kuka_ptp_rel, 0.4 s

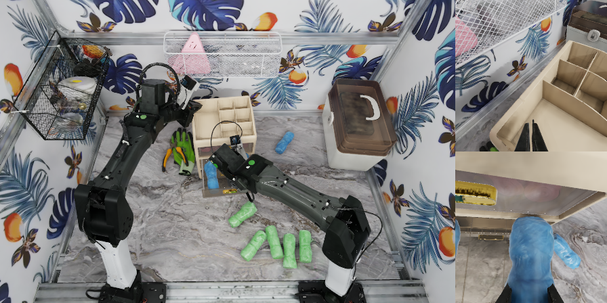R joints 49 107 95 -55 33 31, 356 -39 181, 61 -12 -78, 10 -97 23, 28. L joints -12 111 105 -23 31 19, 530 113 295, 63 -64 -44, -73 -68 -4, 5. Camera -86 26 944, 56 -1 -83, -1 -100 1

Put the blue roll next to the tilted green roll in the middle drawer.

R: PTP_REL {A1 -0.76, A2 1.55, A3 -5.55, A4 7.93, A5 0.14, A6 -1.10}
R: GRIP(21.4)
L: PTP_REL {A1 0.13, A2 0.36, A3 0.76, A4 -0.81, A5 0.47, A6 0.27}
L: GRIP(5.4)
